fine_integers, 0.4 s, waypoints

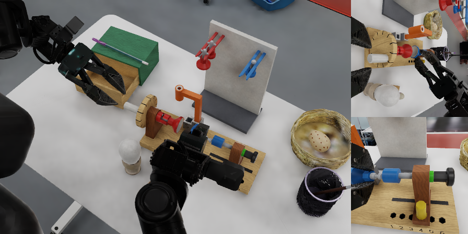R 516 -44 99, 72 20 -67, -66 -10 -74, 19. L 468 184 137, 11 -84 -53, -99 -14 1, 35. Camera 18 -325 967, 47 34 -81, 59 -81 0
51610,-4446,9928,-18379,15131,-6087,1884,46791,18376,13714,17409,-15046,9533,3517

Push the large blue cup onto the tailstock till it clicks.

52031,-6588,9942,-18354,15197,-6208,0,46805,18359,13730,17419,-15035,9532,3600
